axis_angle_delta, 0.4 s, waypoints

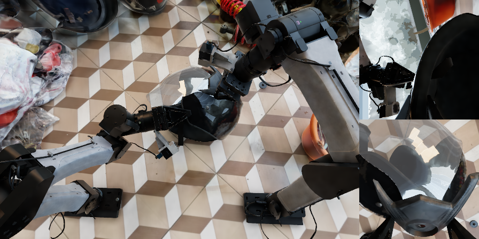R 322 -103 249, 5 38 -93, 93 -37 -10, 70. L 248 -6 221, 21 -98 6, 33 2 -94, 21. Camera 57 0 731, 32 2 -95, 3 -100 -2

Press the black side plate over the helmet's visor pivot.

right position: 0.0 0.0 -0.3; rotation: -0.26 0.67 -0.70 1.4; gripper: 6.4
left gripper: 0.0
